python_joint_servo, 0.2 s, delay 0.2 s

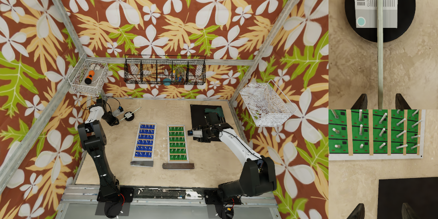R joints 12 86 64 -46 -16 -79, 324 -184 119, 28 34 -90, 95 2 31, 45. L joints 19 130 106 -57 18 63, 470 406 43, 25 -24 -94, -72 -69 -1, 35. Camera -87 33 909, 62 0 -78, 2 -100 1
right.servo_j([0.210, 1.503, 1.116, -0.795, -0.281, -1.375])
right.gripper.move(0.045)
left.servo_j([0.329, 2.264, 1.859, -0.987, 0.314, 1.104])
left.gripper.move(0.035)

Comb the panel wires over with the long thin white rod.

right.servo_j([0.210, 1.503, 1.116, -0.793, -0.281, -1.375])
right.gripper.move(0.044)
left.servo_j([0.328, 2.263, 1.837, -0.971, 0.314, 1.100])
left.gripper.move(0.024)
